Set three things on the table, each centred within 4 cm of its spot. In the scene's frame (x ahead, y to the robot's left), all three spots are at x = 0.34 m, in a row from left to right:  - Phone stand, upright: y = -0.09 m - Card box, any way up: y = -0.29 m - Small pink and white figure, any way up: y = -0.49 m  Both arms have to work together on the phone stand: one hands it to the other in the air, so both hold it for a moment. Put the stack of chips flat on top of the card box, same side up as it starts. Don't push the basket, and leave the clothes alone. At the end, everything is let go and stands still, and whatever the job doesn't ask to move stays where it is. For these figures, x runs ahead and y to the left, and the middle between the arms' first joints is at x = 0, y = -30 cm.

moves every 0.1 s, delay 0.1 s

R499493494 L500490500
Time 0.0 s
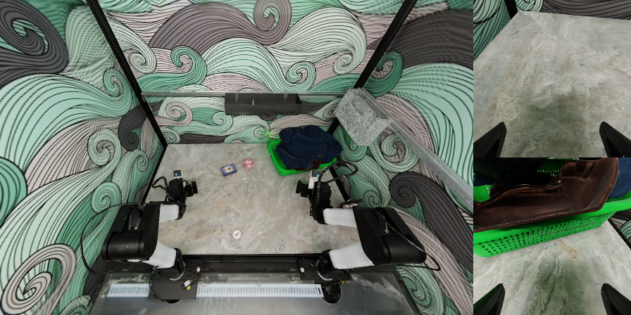C549 R596680365519544588598491483096 L427685369484552584598501518096

R497486488 L500480500
R492470477 L505459498499504500500
R487458469 L510439500500508499500
R477454467497498501500 L517433499497515499500
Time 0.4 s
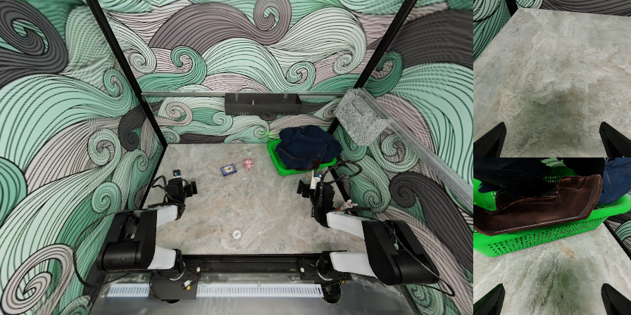C549 R594673361518541589598492484096 L428680367485554583598501517096

R473458467493497501500 L523442493491520500500
R466465476489496501500 L529458486484524501500
R461465483489497501500 L533466481481526501500
R461477492489498501500 L534473483483525501500
